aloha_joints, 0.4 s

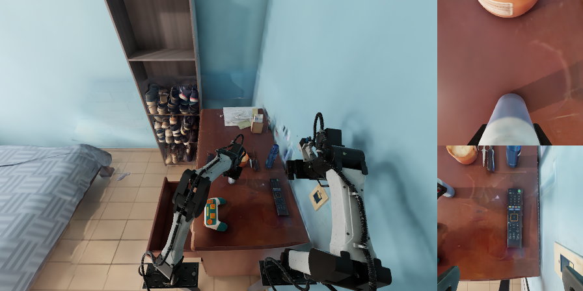R joints -14 77 98 -85 -7 -10, 270 -274 305, 45 1 -89, -3 -100 -2, 94. L joints -33 127 105 -49 -2 -7, 427 -40 66, 29 -14 -95, -44 -90 0, 39. Camera -96 43 839, 70 -1 -72, -2 -100 0
[-0.574, 2.215, 1.833, -0.864, -0.034, -0.116, 0.42, -0.238, 1.339, 1.702, -1.480, -0.115, -0.178, 1.00]

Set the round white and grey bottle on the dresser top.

[-0.575, 2.222, 1.831, -0.851, -0.037, -0.117, 0.30, -0.238, 1.339, 1.702, -1.480, -0.115, -0.178, 1.00]
